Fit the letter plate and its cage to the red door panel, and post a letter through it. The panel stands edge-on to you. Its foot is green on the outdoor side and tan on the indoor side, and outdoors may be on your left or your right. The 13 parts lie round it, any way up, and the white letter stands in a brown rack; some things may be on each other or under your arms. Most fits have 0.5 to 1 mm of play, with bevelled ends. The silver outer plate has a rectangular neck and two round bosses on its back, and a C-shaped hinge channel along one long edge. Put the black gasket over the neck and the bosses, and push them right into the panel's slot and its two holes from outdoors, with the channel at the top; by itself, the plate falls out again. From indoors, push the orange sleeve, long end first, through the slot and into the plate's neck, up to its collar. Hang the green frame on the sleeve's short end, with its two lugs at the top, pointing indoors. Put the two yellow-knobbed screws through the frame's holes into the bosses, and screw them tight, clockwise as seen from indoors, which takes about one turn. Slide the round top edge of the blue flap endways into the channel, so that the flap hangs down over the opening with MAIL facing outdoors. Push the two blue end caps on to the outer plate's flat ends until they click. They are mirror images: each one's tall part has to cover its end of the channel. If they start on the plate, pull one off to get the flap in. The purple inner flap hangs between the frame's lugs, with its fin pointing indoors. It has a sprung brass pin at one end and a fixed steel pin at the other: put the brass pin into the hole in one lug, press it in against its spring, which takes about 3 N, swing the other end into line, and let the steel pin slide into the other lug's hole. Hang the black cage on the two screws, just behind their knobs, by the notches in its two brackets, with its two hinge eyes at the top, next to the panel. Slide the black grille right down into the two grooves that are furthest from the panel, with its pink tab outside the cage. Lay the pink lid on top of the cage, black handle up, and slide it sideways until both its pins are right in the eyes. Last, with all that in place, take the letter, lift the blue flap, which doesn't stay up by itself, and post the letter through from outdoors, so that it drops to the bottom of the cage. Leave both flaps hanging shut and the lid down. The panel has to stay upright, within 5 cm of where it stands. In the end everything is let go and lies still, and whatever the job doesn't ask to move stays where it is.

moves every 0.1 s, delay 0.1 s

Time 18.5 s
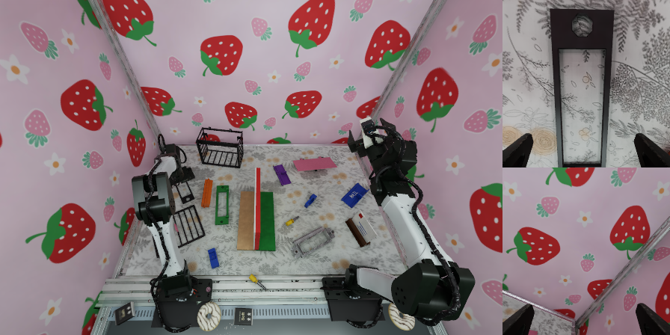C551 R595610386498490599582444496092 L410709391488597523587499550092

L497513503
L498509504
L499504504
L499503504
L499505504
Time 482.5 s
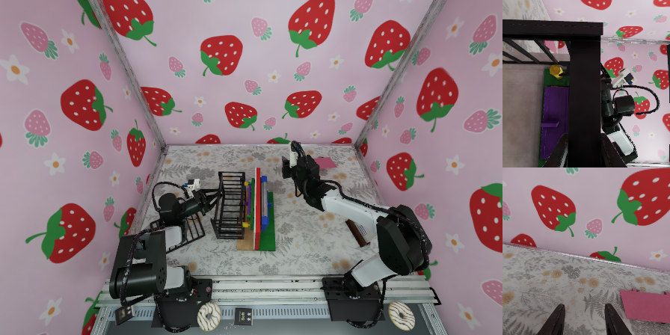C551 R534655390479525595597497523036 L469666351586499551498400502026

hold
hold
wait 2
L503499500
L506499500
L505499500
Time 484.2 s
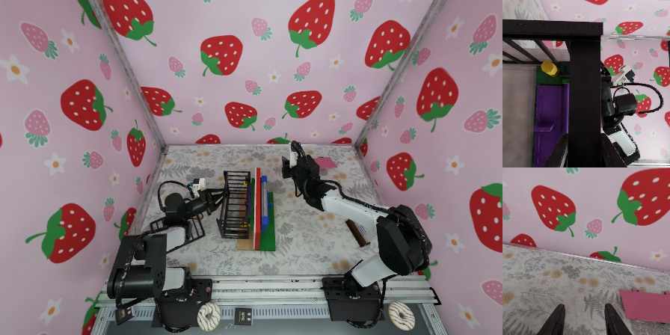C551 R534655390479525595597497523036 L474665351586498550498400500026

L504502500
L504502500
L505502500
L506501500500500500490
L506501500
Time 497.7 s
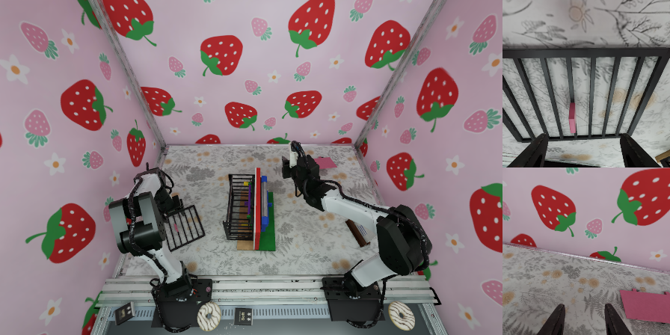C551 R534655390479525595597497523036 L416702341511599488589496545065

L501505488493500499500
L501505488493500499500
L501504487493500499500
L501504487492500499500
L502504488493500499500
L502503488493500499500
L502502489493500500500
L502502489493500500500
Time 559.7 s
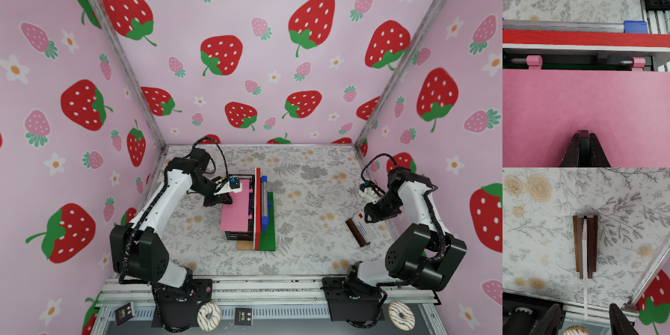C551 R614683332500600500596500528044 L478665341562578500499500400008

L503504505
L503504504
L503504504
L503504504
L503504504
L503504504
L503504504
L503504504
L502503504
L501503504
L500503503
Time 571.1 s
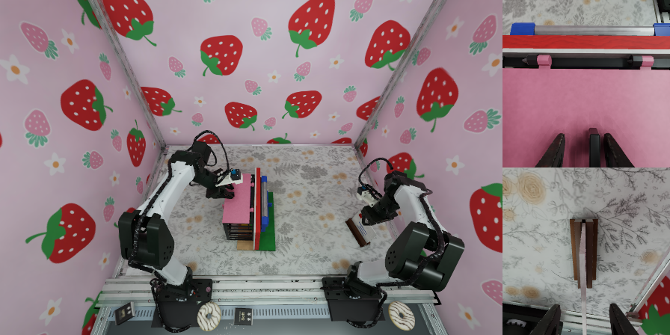C551 R614689333501600501596499528044 L479664351563577503499504400035

R498507495 L489484493497501501500
R498507495497500501500 L491487491496501500500
R498507494497500501500 L492490490495501500500
R498507494497500501500 L492491490495501500500
R498507494497500501500 L493490491496501500500
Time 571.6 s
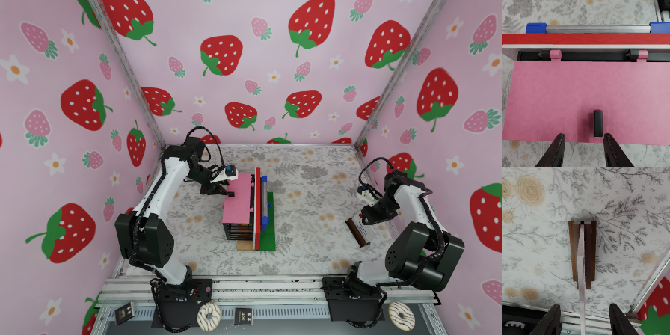C551 R614689333501600502596498528044 L475660352563578504500506400035

R498507494497500501500 L494489491496501500500
R498507494497500501500 L494489491496501500500
R498506495 L496492491496501499500
R499504497 L497495491495501499500
R500502499 L499496491495501499500
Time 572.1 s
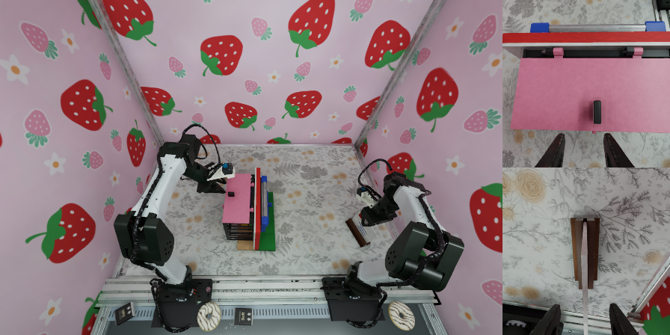C551 R614690332501600500596499528044 L472657351562578504499506400035

L500496491496501499500
L501495492496500499500
L501495492496500499500
L501495492496500499500
L501495492496500499500
L501495492496500499500
L500495492496500499500
L501496493497500499500
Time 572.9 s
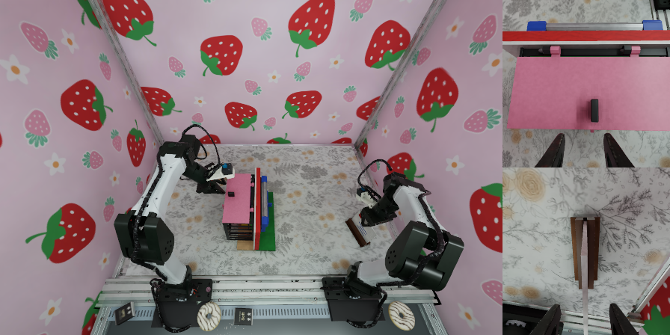C551 R614690332501600500596499528044 L472657351562578502498504400035

L501497495
L501498496
L501498496
L501498496
L501498496
L501498496
L501498497
L501498498
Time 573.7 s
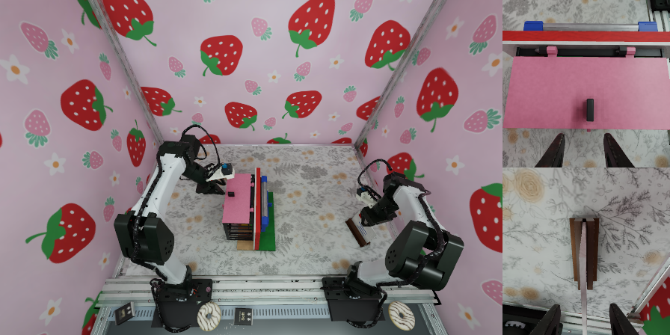C551 R614690332501600500596499528044 L472657350562578501498503400035

L501498499
L501497499
L501497499
L501497499
L501497500
L501497500
R500500500500500500460 L508493500
R500500500500500500460 L514490500
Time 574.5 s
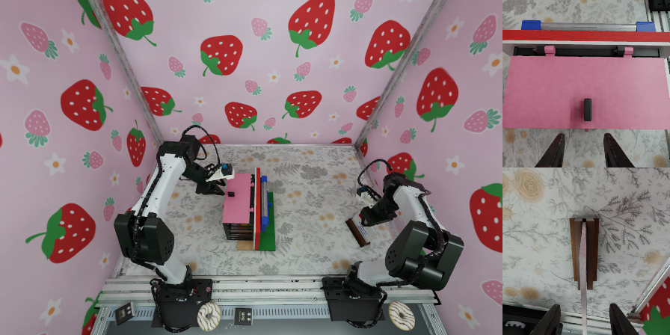C551 R614690332501600500596499528022 L472657349562578500498502400035

R500494500500500500478 L527484499
R499488500 L537482498
R500486500 L533485499
R500482500 L534490502
R499480500 L536495504499497499500
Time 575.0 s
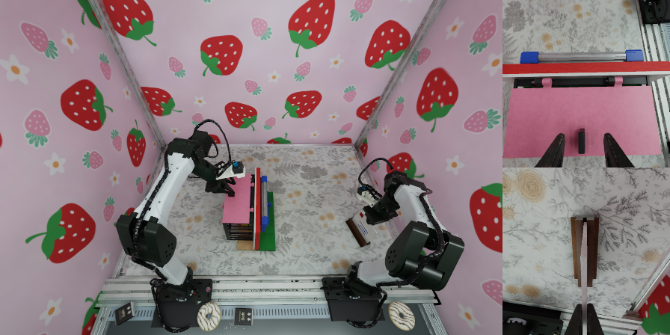C551 R614688332501600500596499528004 L483651347563577499495502400035

R499480499 L537497507500497499500
R496479499501501502497 L540503507501497499505
R493479498501501503497 L541507510502496499505
R491480498502501504497 L539509511502496498500
R479481500504503509497 L540517510501496498500
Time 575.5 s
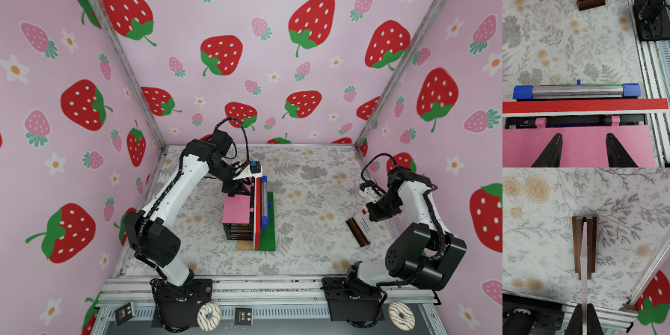C551 R614682333501600500596499528004 L498650345565576496495500400039

R469481501507505514497 L540523509500495498500
R469483501507506513497 L532521509501496499500
R462483505509507517497 L526518510502496498500
R455484508510508520497 L521515512503496498500
R462487507508507518497 L515513511503496499500
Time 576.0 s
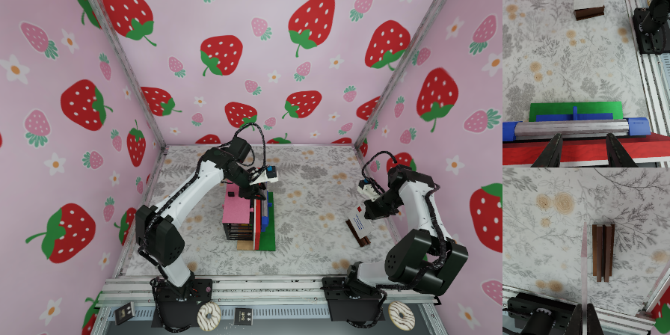C551 R606678333489599506597509524004 L510656344567574495495497400039

R458488508507507521497 L511509510504497499500
R454491509506508523497 L507506509504498500500
R459493507505507520497 L505505508504498500500
R456492510505507522497 L504504507503498501500
R455491514506508524497 L504505507503498501500
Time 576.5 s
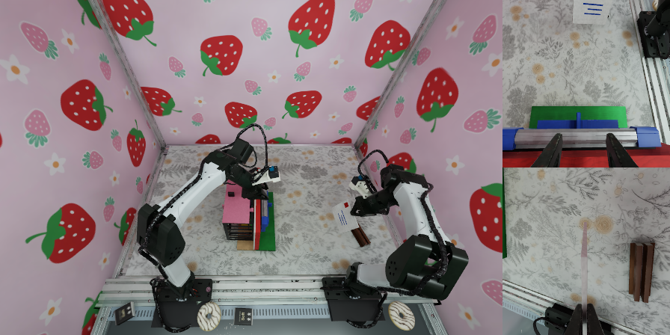C551 R592676336468594513594530518004 L512657346568573496498497400039

R461492513505506521497 L504505506503499501500
R458493514504506523497 L504505506503499501500
R455492516504506525497 L504505506503499500500
R461493514503505522497 L504505506503499500500
R459494515502505524497 L504505506503499500500
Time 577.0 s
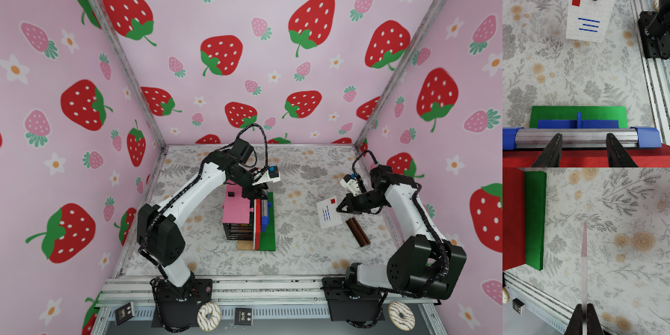C551 R578676340449584516586550514004 L512657346568573497498497400039

R457495518501504526497 L503505506503499501500
R463496515500503523497 L503505506503499501500
R460497515498502525497 L503504505
R457497515498502527497 L503504504
R464496512499502523497 L503504504
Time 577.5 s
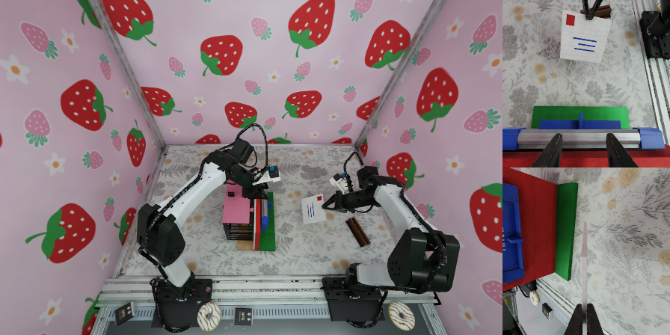C551 R567678343433573515575566509004 L512658346568573497498498400039

R460498511497500524497 L503504504
R458497512496500526497 L502504504
R466497510497499522497 L502504504
R465499506495498523497 L502504503
R467496506496498523497 L502504503
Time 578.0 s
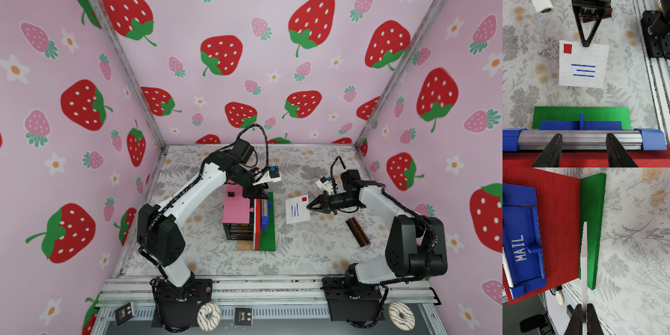C551 R553683346418557508557582503004 L512658347568573498498499400039

R468497505496497522497 L502503503
R470496502497497519497 L501503503
R474492503499498516497 L501503503
R477490503500498514497 L501503503
R480490503500498512497 L501503503
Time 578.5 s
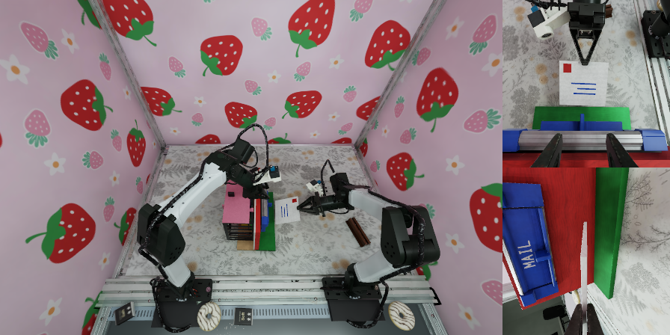C551 R544686346411546504546589498004 L513658347568573498498499400039

R484491502500498511497 L501503503
R486491501500498509497 L501503502
R487490500501498508497 L501502501
R486490500501498507497
R486490499501498507497
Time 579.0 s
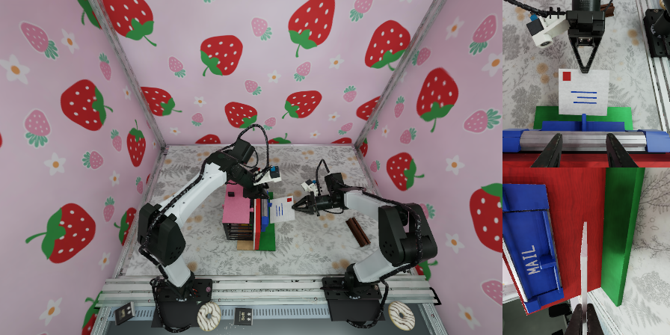C551 R539686347409542503542591496004 L513658347568573499499500400039

R488490500502499507497
R492490500502499506497
R494489500502499506497
R495488500503498505497
R496489500503498505497
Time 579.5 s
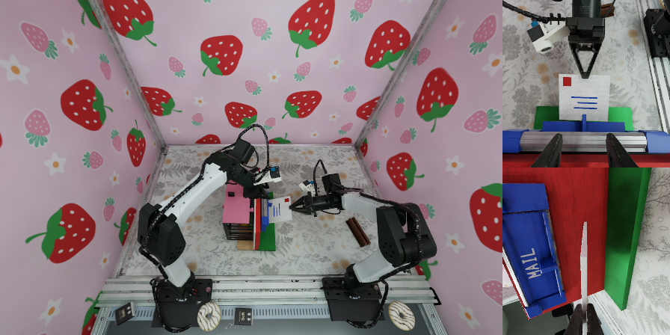C551 R537687347409541502541591495004 L513659347568573499499500400039

R496489499503498505497
R496489499503498505497
R496489499503498505497
R496489499504498505497
R496489499504498505497
R497489499503498505497
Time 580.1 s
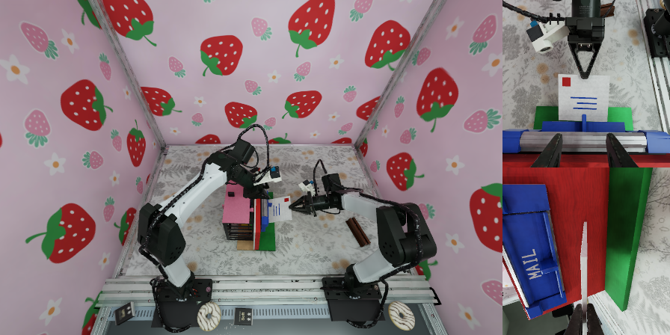C551 R537687347409541503540591495004 L513659347568574499499500400039

R497490498503498505497
R497490498503498505497
R497490498503498505497
R497490498502498504497
R497490498502498504497
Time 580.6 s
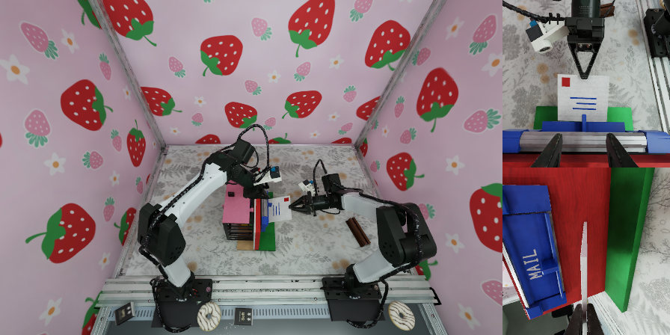C551 R537687347408540503540592496004 L513659347568574499499500400039

R497490498502498504497
R497490498502498504497
R497490498502498504497
R497490498502498504497
R498490498502498504497
R498492499502498503497
R499494500
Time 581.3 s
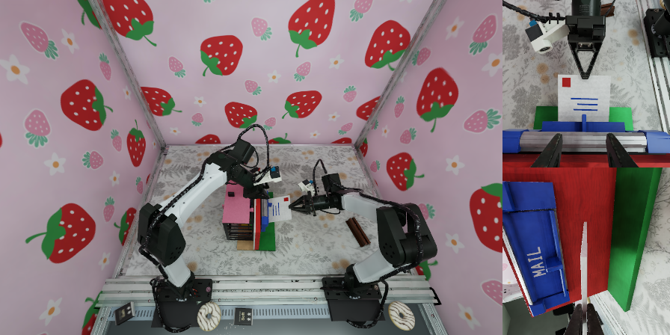C551 R536685346407538502538593496004 L513659347568574499499500400039

R500496500
R500497501
R500497501
R500497501
R495496501
R490494501503500501497
R486492501503500501497
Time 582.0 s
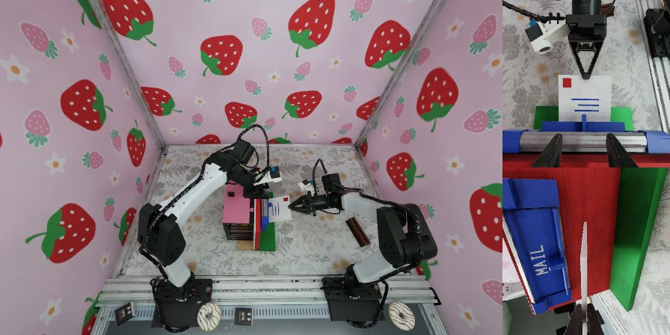C551 R535684346407537501537593497004 L513659347568574499499500400039

R485491503503500501497
R490490504
R493491506
R499490506502503499497
R503489507503503498497
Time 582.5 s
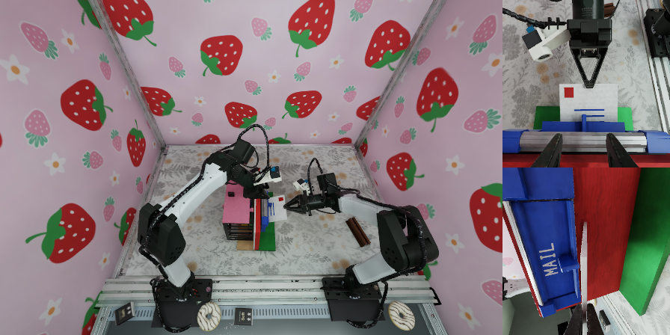C551 R530681344406534499534594497004 L513659347568574499499500400039

R507488508503503498497
R510489508503503498497
R511488507503502498497
R512486506504501499497
R513486505504500499497
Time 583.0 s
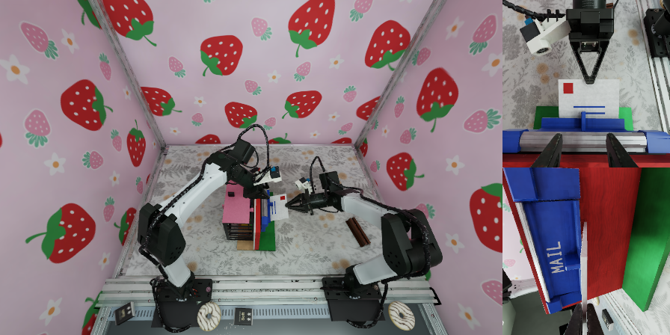C551 R532679345406535500535593496004 L513659347568574499499500400039

R513487504504500500497
R513486503504500500497
R513486501503499500497
R512485500
R512485500
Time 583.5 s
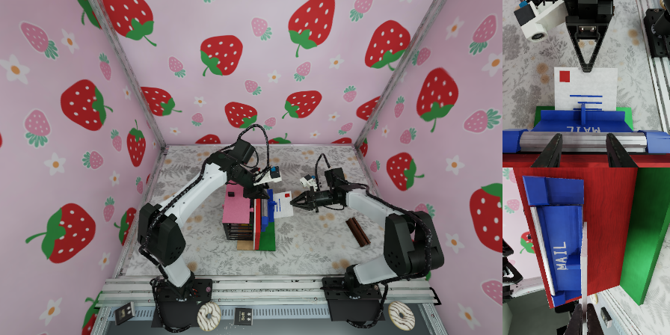C551 R537676346407537501537593497004 L513659347568574499499500400039

R511485499
R511483499
R507480499501499503497
R503477499501499503497
R496479499501499503497
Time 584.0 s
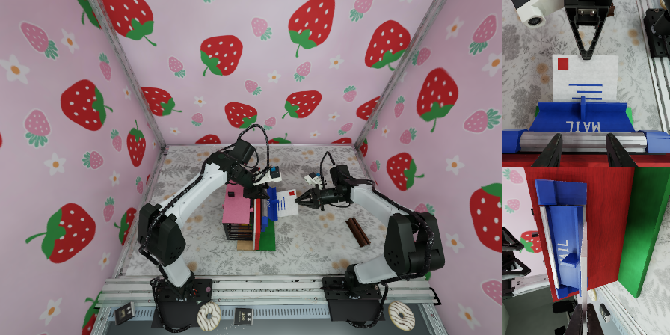C551 R541673346408539502539592498004 L513659347568574499499500400039

R491479499502499503497
R488480500502499504497
R485480501502499505497
R487481501501499506497
R487480501502499508497
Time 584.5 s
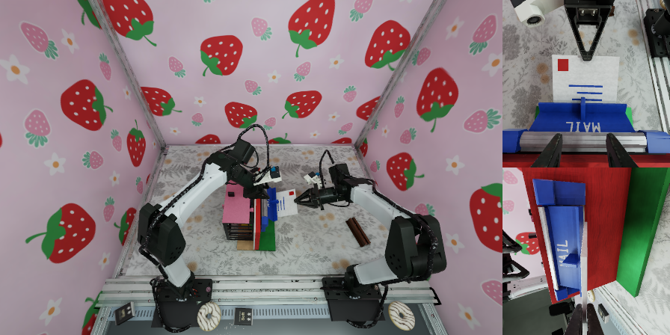C551 R539672346410543502543590498004 L513659347568574499499500400039

R487480501502499509497
R487479501503498509497
R486479502503498509497
R485479501503498509497
R487478502503498510497
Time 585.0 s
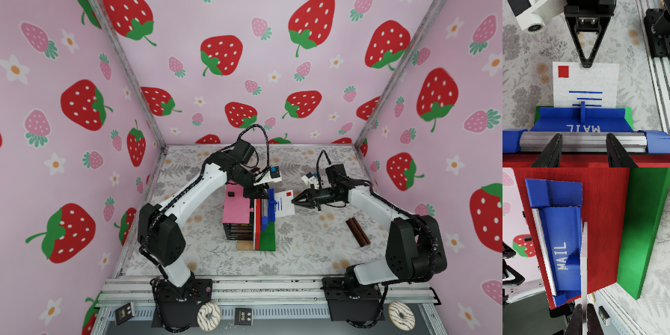C551 R537674346410544503544590496004 L513659347568574499499500400039

R489477501504497510497
R491475501504497510498
R491475501505497510498
R491475501505497510497
R491475501505497510498
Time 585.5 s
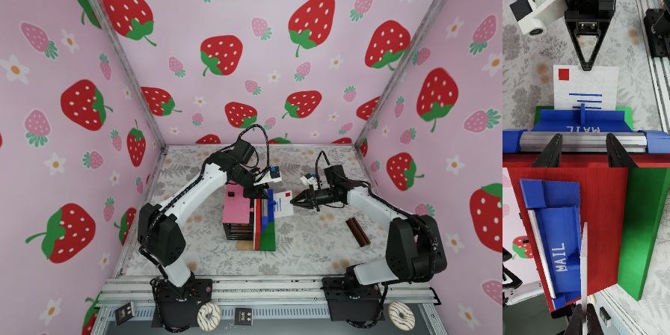C551 R536674346410544503544590494003 L513659347568574499499500400039

R491474501505497510498
R491474501505497510498
R491474501505496510498
R494479500506496510498
R497483499507495510498
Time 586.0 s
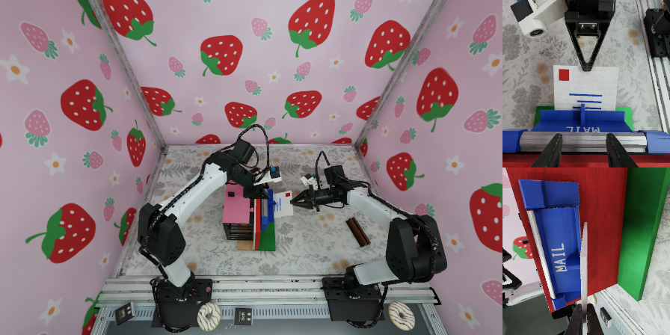C551 R536675346410544503544590494003 L513659347568574499499500400039

R500487498506495510498
R503490497504496510498
R504490496502496509497
R504489496501497508497
R505488496501497507497
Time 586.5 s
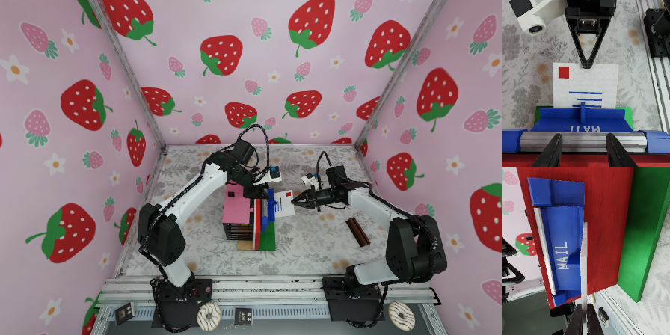C551 R537674346409541503541591498003 L513659347568574499499500400039

R505487496500497506497
R505486496500497506497
R504484497500498505497
R504483498500498505497
R504482498500498505497
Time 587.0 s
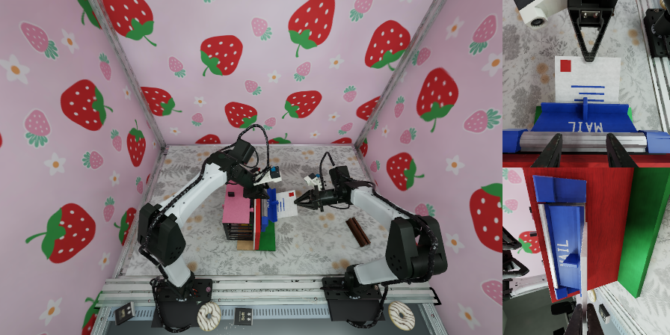C551 R540673345408540503540592498004 L513659347568574499499500400039

R504481499500498505497
R504481498500498505497
R504480498500498505497
R503481498500498506497
R503480498500498506497
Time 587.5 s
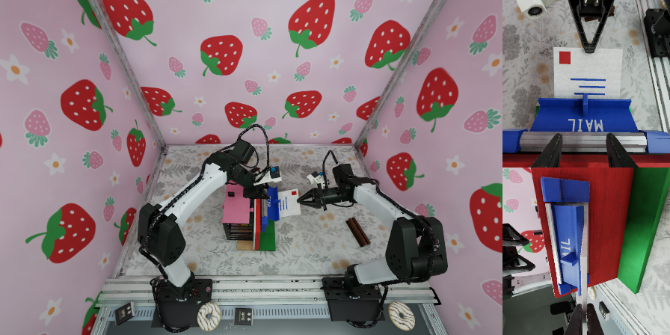C551 R542670345409540502540591499004 L513659347568574499499500400039

R504481499500498505497
R504483501500499504497
R505485503500500503497
R502489504
R499491505500501502497
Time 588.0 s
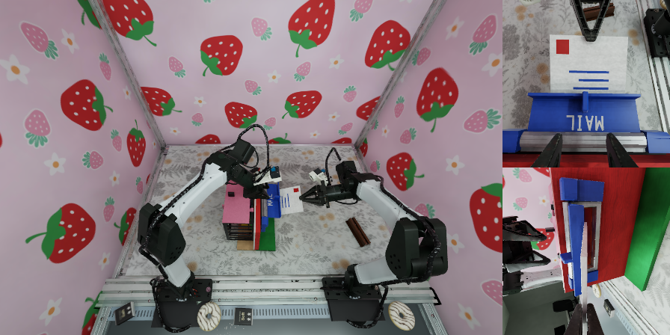C551 R543664345407537502537593500004 L513659347568574499499500400039

R496495505
R493498504
R491499504
R490502502
R490503502
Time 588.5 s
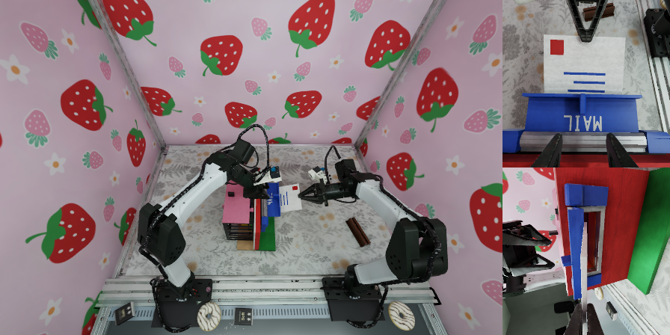C551 R541664347407536503536593499004 L513659347568574499499500400039

R491503503
R490503503
R491504503502501500497
R491504504
R492504505
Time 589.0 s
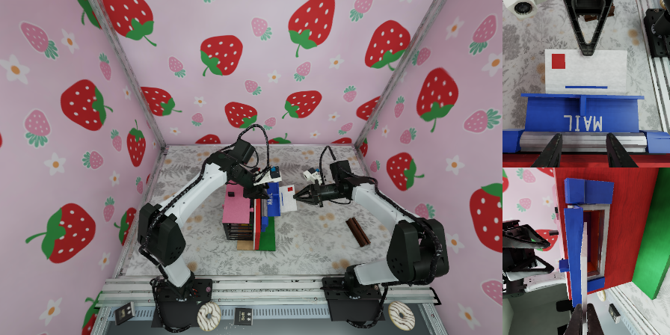C551 R537665346406535501535594499004 L513659347568574499499500400039

R494504505
R495505504501501498497
R495506503
R495507502
R497507502
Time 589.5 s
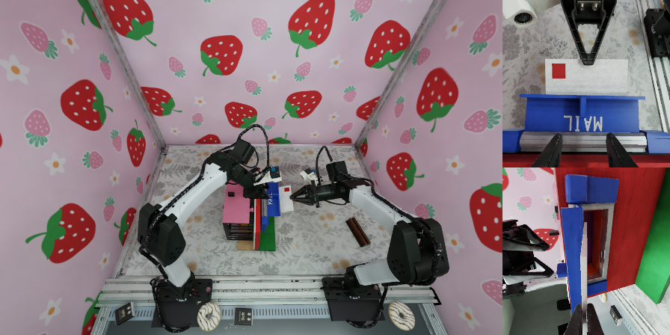C551 R534665346406534500534594499004 L513659347568574499499500400039

R499505503501502498497
R501503505502502498497
R501503505502502497497
R502503504502502497497
R502503504502502497497
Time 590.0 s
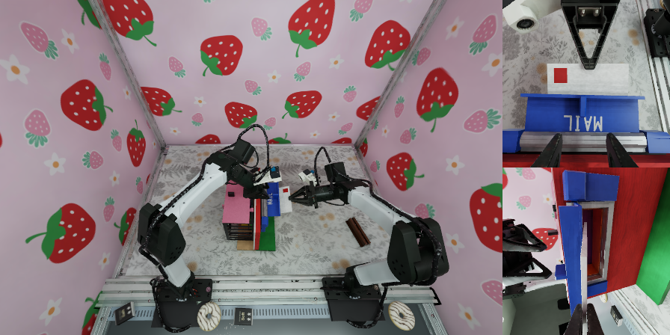C551 R533666345406533500533594499004 L513659347568574499499500400039

R502503504502502497497
R502503504502502497497
R502503504502502497497
R501503503502502498497
R501502503
R501501502
hold
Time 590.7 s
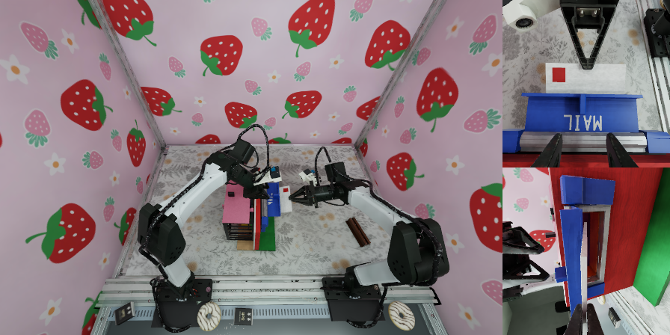C551 R533667346406535502535594499004 L513659347568574499499500400039

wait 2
L503503500500500499500
L506505500500500497500
L508507500500500496500
L510506500500500495500
L512503500500500494500
L513502500500501493500
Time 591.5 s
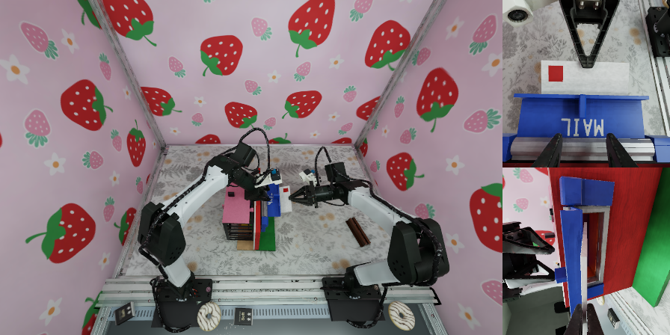C551 R533667346406535502535594500004 L514663347568573499499499400039

L514501499500501492500
L514501499500501492500
L511499499500501493500
L511497499500501493500
L511497499501501493500
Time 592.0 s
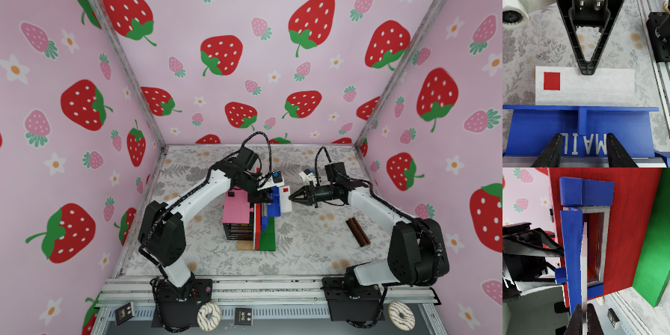C551 R533667346407535502535594500004 L517666347571570499499499400039

L510498498500501494500
L510499498500501494500
L510497499500501493500
L509498499500501494500
L508496499500501495500
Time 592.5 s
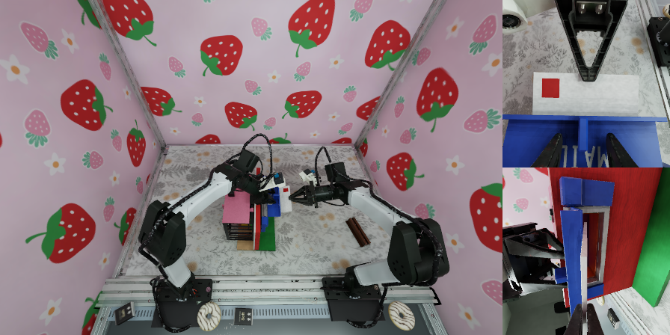C551 R533667346407535502535594500004 L520668347574567499500500400039

L506494499500502496500
L505495498500502496500
L504496498500501497500
L504496498500501497500
L503496498499501497500
